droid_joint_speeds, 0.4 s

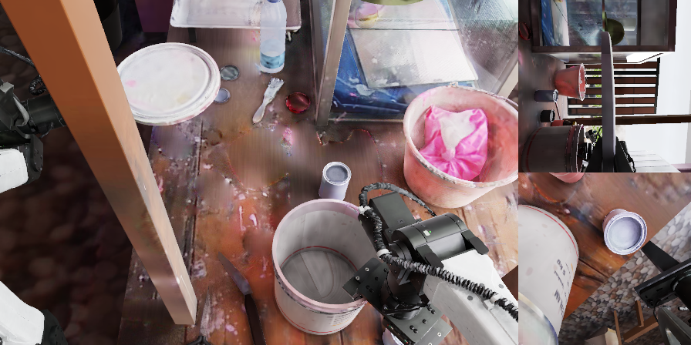R joints 33 78 65 -80 0 68, 169 -199 149, -6 -3 -100, -57 -82 6, 94. L joints 23 95 50 56 79 -101, 398 298 284, 55 -83 4, 0 4 100, 7. Camera -65 -57 865, 53 13 -84, 23 -97 0

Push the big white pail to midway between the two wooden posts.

[-0.08, -0.10, -0.07, -0.01, 0.00, -0.10, 0.00, 0.00, 0.00, 0.00, 0.00, 0.00, 0.00, 1.00]
